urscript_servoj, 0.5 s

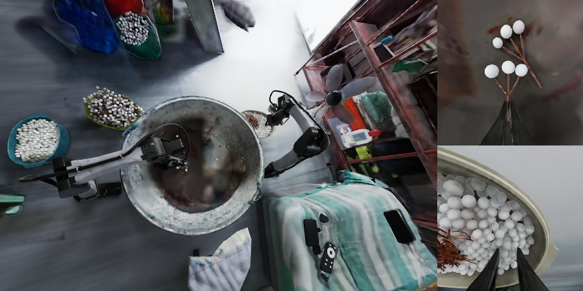R joints -8 106 81 -65 0 -5, 333 -543 80, 0 0 -100, -6 -100 0, 24. L joints -71 115 104 -80 5 39, 110 129 127, -8 -1 -100, -94 34 7, 3. Camera 0 0 850, 24 -21 -95, -10 -98 19
servoj([-0.1453, 1.8499, 1.4055, -1.1397, 0.0028, -0.0860]) # right
rq_move(189) # right
servoj([-1.2455, 2.0122, 1.8237, -1.4007, 0.0874, 0.6754]) # left
rq_move(245) # left

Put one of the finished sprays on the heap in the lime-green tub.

rq_move(192) # right
servoj([-1.2444, 2.0322, 1.9604, -1.4911, 0.0889, 0.6765]) # left
rq_move(255) # left
